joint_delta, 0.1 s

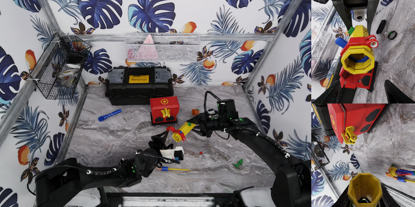R joints 14 79 56 -25 -43 70, 310 -106 201, 30 78 -55, -47 -38 -80, 41. L joints -64 76 26 37 -28 52, 239 2 189, 81 -56 -20, -44 -33 -84, 71. Camera -122 54 900, 63 1 -78, 1 -100 0

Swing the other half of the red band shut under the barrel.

R500500500500500500459 L500502502499499502521
